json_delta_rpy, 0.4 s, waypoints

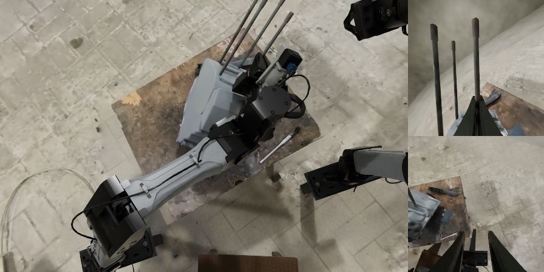R 277 -376 314, 49 2 -87, 1 -100 -1, 40. L 296 -176 262, 91 -39 -17, -42 -77 -48, 7. Camera -3 -3 843, 28 1 -96, -31 -94 -10

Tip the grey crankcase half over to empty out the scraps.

{"right": {"position": {"x": -0.7, "y": 0.2, "z": -0.8}, "rotation": {"roll": 0.1, "pitch": 0.0, "yaw": -0.1}}, "left": {"position": {"x": -10.1, "y": -24.0, "z": -38.0}, "rotation": {"roll": 6.9, "pitch": -1.6, "yaw": -1.4}, "grip": 0.00}}
